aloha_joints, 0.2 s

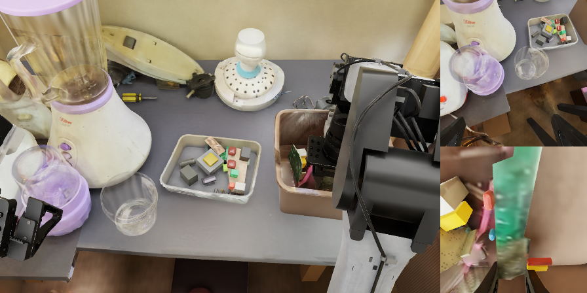R joints -15 115 81 -60 -1 -2, 341 -227 43, -6 4 -100, -22 -97 -2, 29. L joints 50 63 60 -72 38 65, 208 227 215, 60 -24 -76, -36 -93 2, 94. Camera -57 -20 665, 62 -2 -78, -3 -100 0
[0.874, 1.102, 1.043, -1.262, 0.667, 1.143, 0.99, -0.262, 2.005, 1.408, -1.041, -0.016, -0.041, 0.31]

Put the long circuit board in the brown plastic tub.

[0.874, 1.102, 1.043, -1.262, 0.667, 1.143, 1.00, -0.266, 2.029, 1.384, -1.009, 0.009, -0.052, 0.27]
